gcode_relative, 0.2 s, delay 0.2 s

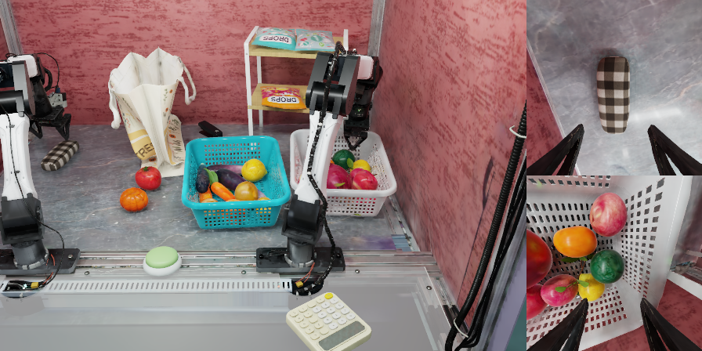R 409 -485 118, 27 0 -96, 96 -12 26, 70. L 484 411 95, 22 -5 -98, -18 -98 1, 84. Camera -861 -207 761, 86 -1 -52, -1 -100 0

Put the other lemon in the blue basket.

T1 G91 G1 X-0.6 Y-6.5 Z-0.9 A0.1 B1.0 C-0.7 S64.6
